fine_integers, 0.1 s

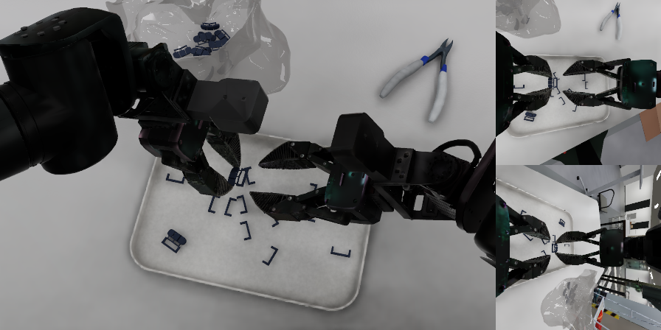R 451 41 58, 23 83 -50, 97 -26 0, 37. L 463 85 49, -9 -33 -94, -97 26 0, 27. Camera 152 -6 852, 37 8 -92, 3 -100 -7
45059,4103,5813,-18254,-13977,-10496,3680,46347,8452,4916,17330,-22631,3076,2726

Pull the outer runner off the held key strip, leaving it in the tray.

45376,4975,5433,-18259,-13976,-10493,3672,46347,8439,4924,17320,-22657,3063,1632
